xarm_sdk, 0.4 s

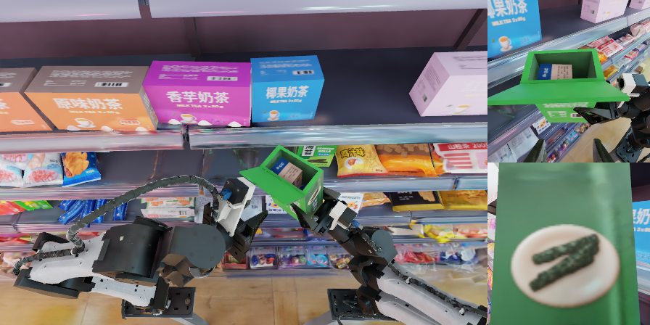R 195 -97 236, 54 73 43, 73 -66 19, 70. L 106 25 346, 68 -66 -32, -68 -73 8, 40. Camera -123 33 837, 57 2 -82, 1 -100 -2
right.set_servo_cartesian([195.2, -97.5, 236.5, 24.3, -62.0, -153.7])
right.set_gripper_position(639)
left.set_servo_cartesian([105.7, 25.2, 346.5, 166.8, -70.7, -30.2])
left.set_gripper_position(367)

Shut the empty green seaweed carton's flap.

right.set_gripper_position(627)
left.set_servo_cartesian([147.7, -15.2, 362.5, 166.5, -64.3, -30.7])
